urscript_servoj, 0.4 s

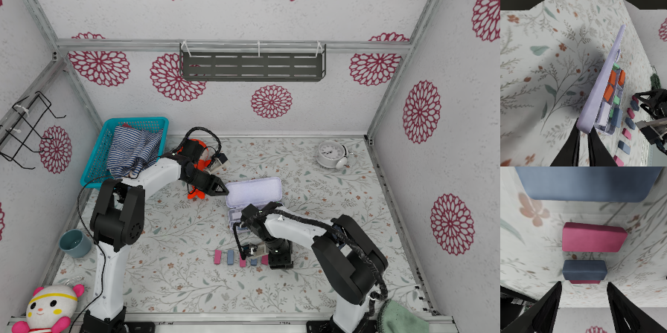R joints 42 104 63 -63 12 -43, 210 -168 24, -1 -33 -94, 100 -6 1, 63. L joints -19 131 101 -41 44 12, 431 32 63, 1 -72 -69, -64 -53 55, 11. Camera -111 -50 875, 63 -1 -78, -1 -100 0
servoj([0.7314, 1.8086, 1.0961, -1.1024, 0.2079, -0.7545]) # right
rq_move(79) # right
servoj([-0.3336, 2.2859, 1.7593, -0.7133, 0.7635, 0.2092]) # left
rq_move(225) # left

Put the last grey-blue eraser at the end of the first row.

servoj([0.7267, 1.7910, 1.1130, -1.1865, 0.2027, -0.7723]) # right
rq_move(76) # right
rq_move(239) # left
